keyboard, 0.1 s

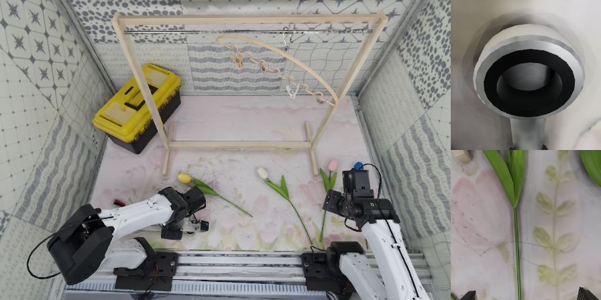R 361 816 267, 14 92 36, 93 0 -37, 69. L -198 906 212, -23 97 -1, -4 -2 -100, 16. Camera 921, -1 86 51, 100 1 0

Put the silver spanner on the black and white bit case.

L> d2 r18 w2 i1 l1 x16
